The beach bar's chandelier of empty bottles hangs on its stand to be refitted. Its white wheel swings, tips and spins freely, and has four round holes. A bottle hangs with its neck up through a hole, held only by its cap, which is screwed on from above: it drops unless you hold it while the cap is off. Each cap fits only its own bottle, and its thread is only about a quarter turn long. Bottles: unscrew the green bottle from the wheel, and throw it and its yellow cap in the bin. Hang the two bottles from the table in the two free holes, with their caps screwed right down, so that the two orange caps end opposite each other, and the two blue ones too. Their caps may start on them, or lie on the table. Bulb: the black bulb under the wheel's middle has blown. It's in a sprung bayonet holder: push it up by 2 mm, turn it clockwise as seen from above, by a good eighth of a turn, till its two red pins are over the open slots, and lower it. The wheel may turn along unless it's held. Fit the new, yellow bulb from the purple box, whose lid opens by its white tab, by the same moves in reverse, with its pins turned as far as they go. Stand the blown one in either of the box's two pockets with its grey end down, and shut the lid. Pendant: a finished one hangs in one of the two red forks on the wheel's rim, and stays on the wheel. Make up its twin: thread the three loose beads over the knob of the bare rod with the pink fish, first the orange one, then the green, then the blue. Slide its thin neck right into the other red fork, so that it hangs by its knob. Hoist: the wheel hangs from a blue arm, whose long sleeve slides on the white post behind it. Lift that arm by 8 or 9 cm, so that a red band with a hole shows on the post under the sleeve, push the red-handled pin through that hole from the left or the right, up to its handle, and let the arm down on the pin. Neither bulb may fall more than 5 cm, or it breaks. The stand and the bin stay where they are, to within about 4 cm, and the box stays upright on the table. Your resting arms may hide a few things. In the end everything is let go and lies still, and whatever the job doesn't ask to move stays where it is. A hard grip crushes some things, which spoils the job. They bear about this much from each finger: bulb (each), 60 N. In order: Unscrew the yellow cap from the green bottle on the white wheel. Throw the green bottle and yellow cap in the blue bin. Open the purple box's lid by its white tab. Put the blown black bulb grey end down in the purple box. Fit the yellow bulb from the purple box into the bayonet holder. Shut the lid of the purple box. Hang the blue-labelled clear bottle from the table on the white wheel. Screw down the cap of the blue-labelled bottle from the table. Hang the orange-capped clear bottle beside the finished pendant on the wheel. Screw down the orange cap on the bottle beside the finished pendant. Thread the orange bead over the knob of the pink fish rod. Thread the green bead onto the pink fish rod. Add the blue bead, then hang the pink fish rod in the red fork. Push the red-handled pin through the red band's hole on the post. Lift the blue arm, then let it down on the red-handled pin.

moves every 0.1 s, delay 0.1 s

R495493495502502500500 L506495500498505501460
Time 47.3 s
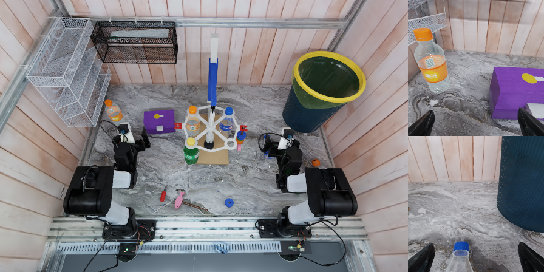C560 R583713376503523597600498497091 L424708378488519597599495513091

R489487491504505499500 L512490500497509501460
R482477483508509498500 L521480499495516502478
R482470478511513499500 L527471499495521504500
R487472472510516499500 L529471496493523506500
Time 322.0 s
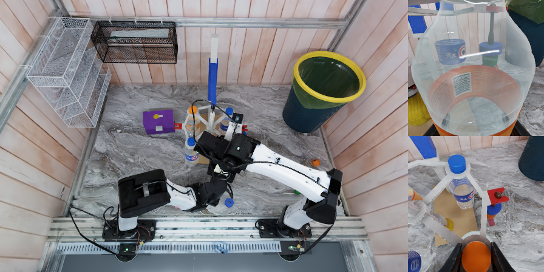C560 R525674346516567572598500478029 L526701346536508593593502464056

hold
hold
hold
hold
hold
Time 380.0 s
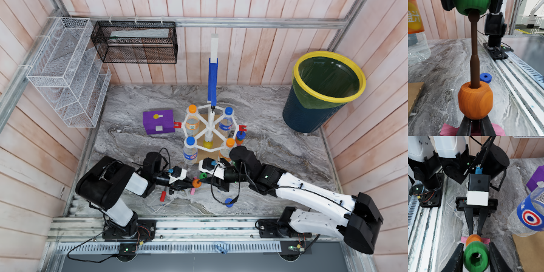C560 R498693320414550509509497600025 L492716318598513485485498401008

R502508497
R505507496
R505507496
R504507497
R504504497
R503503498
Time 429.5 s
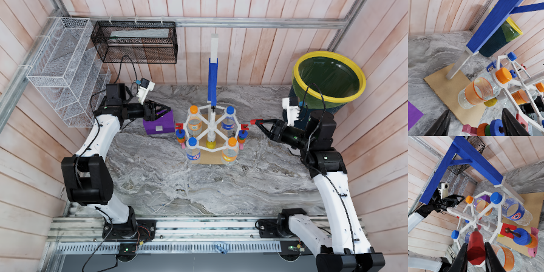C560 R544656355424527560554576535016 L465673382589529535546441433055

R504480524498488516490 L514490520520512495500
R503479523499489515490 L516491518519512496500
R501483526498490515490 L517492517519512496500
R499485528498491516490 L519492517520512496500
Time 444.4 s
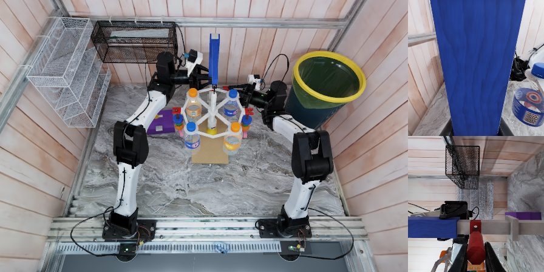C560 R523672405410499543500600501016 L510656405600498502502497400033

R495500500 L500512500
R494500499 L500512500
R494499499 L500512500
R492500499 L500512500
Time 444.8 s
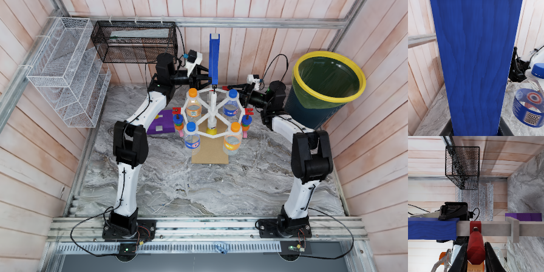C560 R522672405410499543500600501016 L510656405600497503502498400033

R491500499 L500512500
R491500499 L501512500
R491500499 L501512500
R493500499 L500512501
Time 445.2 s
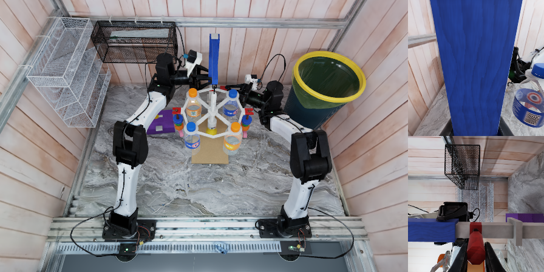C560 R520672405410499543500600502016 L510656405600497503503498400033

R496500499 L500512501
R498500499 L501511500
L501511500
L501511501
L501511501
L500511501
L500511501
R496500499 L501511501
R494500499 L501511501
R492500499 L500511501
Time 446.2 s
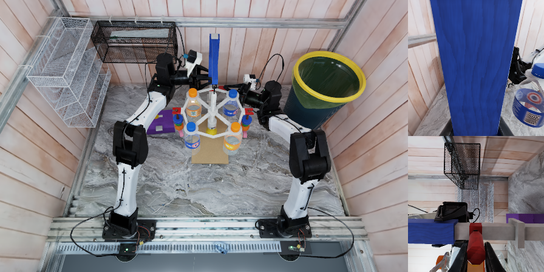C560 R518672405410499543500600502016 L510656405600497503503498400033

R491500499 L501512500
R491500499 L501511500
R491500499 L501511500
R491500499 L501511501
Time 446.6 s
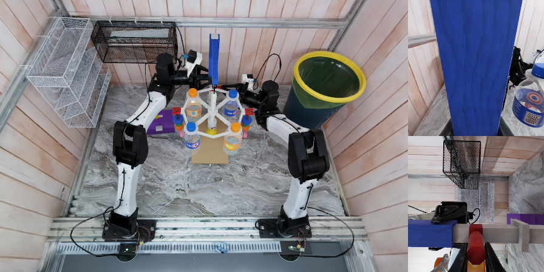C560 R516672405410499543500600502016 L510656405600497503503498400033

R491500499 L501511500
R491500499 L501511501
R489500498 L501511501
R490500498 L501511501
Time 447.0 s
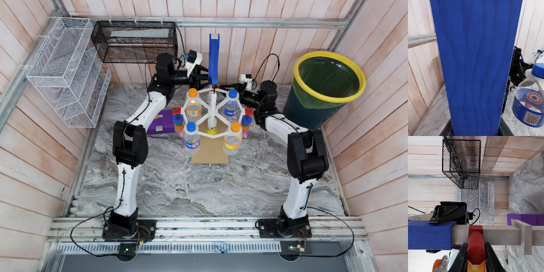C560 R514672405410499543500600502016 L510656405600497503503498400033

R490500498 L501511500
R491500498 L501511501
R500500500 L501511501
L501510501
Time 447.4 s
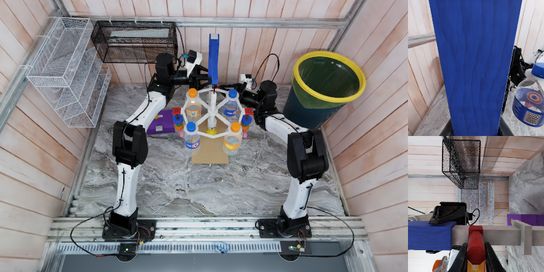C560 R514672405410499543500600502016 L510656405600497503503498400033

L501510501
L501510500
L501510501
L501510501
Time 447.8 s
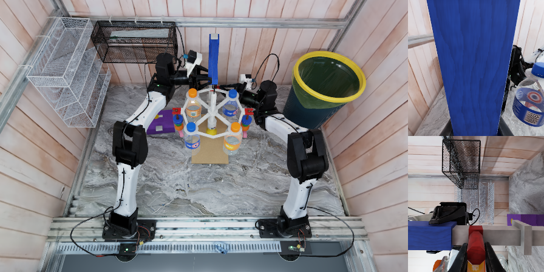C560 R514672405410499543500600502016 L510656405600497503503499400032

L501513501
L501516501
L501516501
L501518501499501501500
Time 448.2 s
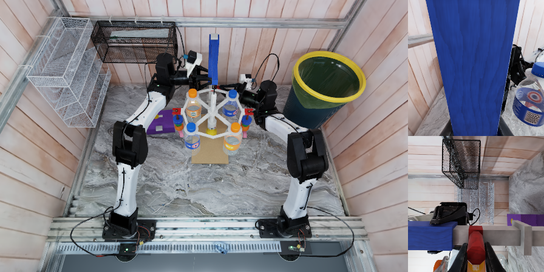C560 R514672406410499543500600502016 L510657405600498503503499400032

L501519501
L501518501
L501518502500502501500
L501519502
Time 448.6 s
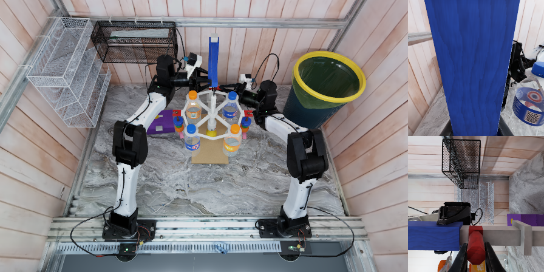C560 R514672406410499543500600502016 L510659405600498503503499400032

L501518502
L501518502
L501518502
L501518502
L501518502
L501518502
L501518502
L501518502
L501518502
L501518502
L501518502
L501518502
L501518502
L501521502
L502524503
L502526504
L502528505
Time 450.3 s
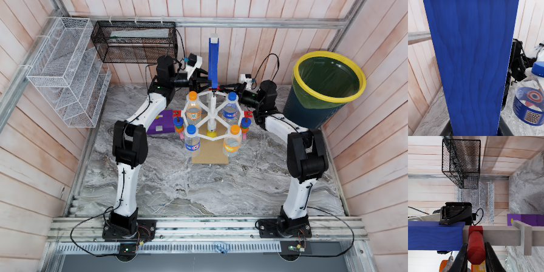C560 R514672406410499543500600502016 L510660405600498503503500400032

L502527505
L502526505
L502525505
L502525505
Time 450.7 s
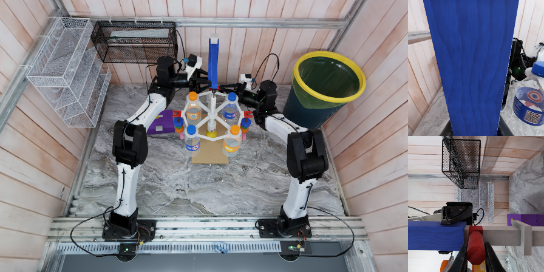C560 R514672406410499543500600502016 L510660405600498503503500400032

L502525504
L502525505
L502525505500502500524
L502525505500502500524
L502527507497500501515
L501533513490497503500
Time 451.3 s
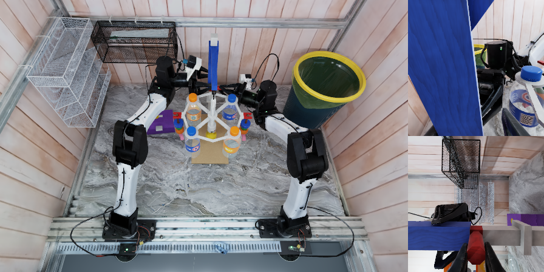C560 R514672405410499543500600502016 L510658403600496497498510401055

L501534515488496503500
L501532514487496503500
R500500500500501500520 L491525512488496503500
R500500500500501500520 L481511509491496502500
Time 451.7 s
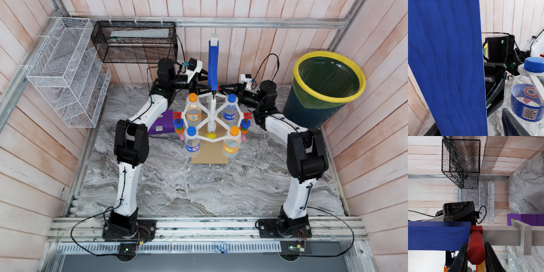C560 R514672405410499543500600502017 L510664404600497497497506400055

R500500500500500500517 L473497505495497501500
R503500501 L466488504498497500500
R513500503 L460483500500496500500
R520500502 L460477494501496500500
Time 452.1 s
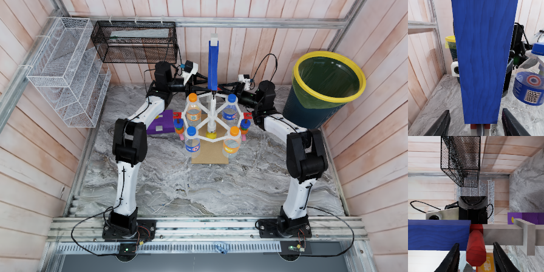C560 R513672405409499542500600502035 L504670407600499501501498400055

R523500501 L457471487503494501500
R524500500 L454467483506491502500
R521501497 L453468481507490502500
R525499494 L452472483506488503500
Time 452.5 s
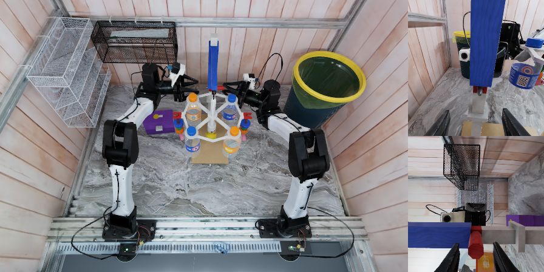C560 R518672407410499544500600501035 L491670405600501508508494401055

R532497492 L452478486505487503500
R528494492 L465483490504490503500
R531489489 L480484493504494502500
R529484487503499500500 L492484495504497501500
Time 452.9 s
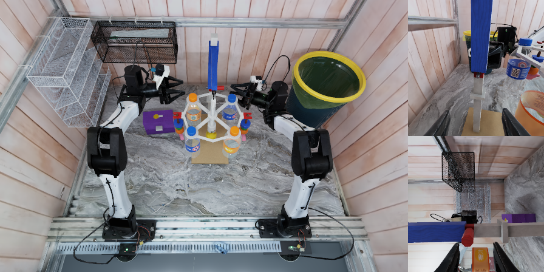C560 R527675407410501544500600498035 L478667402598504519519496402055

R530483485504498500500 L497484495503498501500
R529484487504499500500 L497483495504498501500
R520489488 L497482495504499500500
R514492488 L497480495504499500500
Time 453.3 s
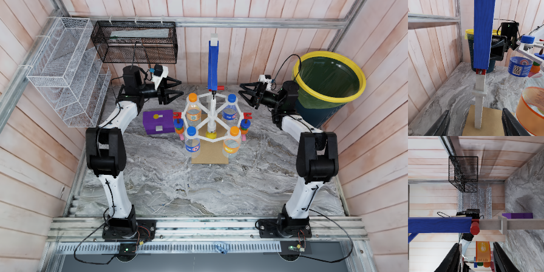C560 R535672406410500545500600500035 L477668402598505520520496402055

R512492488 L498481495504499500500
R514491489 L499485496503499500500
R515490490 L500492498
R514490490
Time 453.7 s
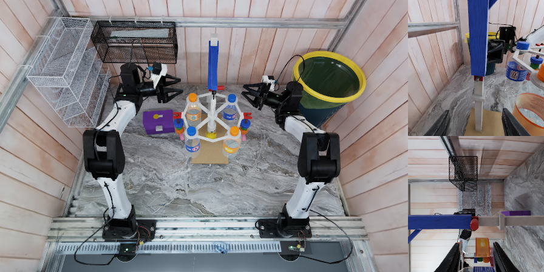C560 R538672405410500544500600500035 L477663401598504521521500402055

R513490490 L500503502
R513490490 L500503502
R511491491 L500503502
R508491491 L500503501
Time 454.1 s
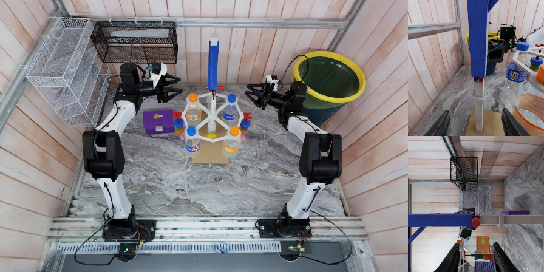C560 R542672405410500544500600500035 L477663401598504521521501402055

R505492491 L500503501
R504492491 L500503501
R504492492 L500503501
R504492492 L500503501
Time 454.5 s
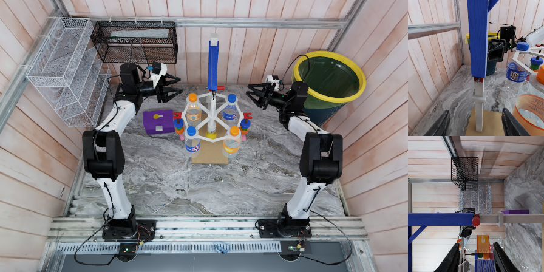C560 R542672404410500543500600500035 L477663401598504521521501402055

R503492494 L500503501
R502495496 L500503501
L500502501
R500502500 L500503501
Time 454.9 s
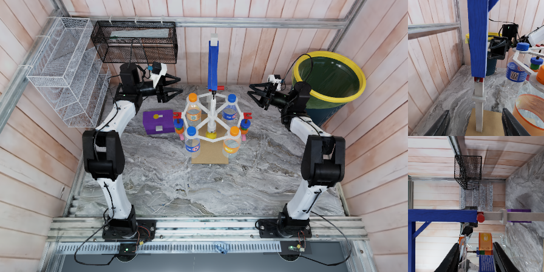C560 R543669403410499543500600502035 L477663401598504521521501402055

R500502501 L500502501
L500502501
L500502501
L500502501
L500502501
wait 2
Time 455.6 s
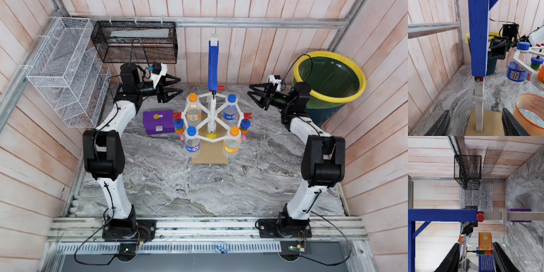C560 R543669402410499543500600502035 L477663401598504521521500402055

hold
hold
hold
hold
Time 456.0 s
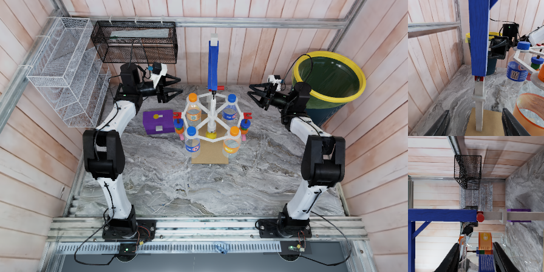C560 R543669402410499543500600502035 L477663401598504521521500402055

hold
hold
hold
hold
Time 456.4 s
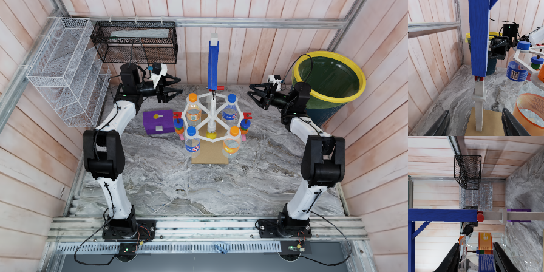C560 R543669402410499543500600502035 L477663401598504521521500402055

hold
hold
hold
hold
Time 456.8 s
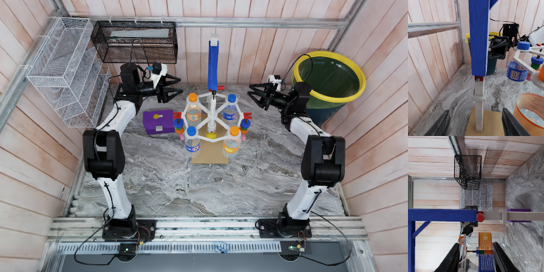C560 R543669402410499543500600502035 L477663401598504521521500402055

done
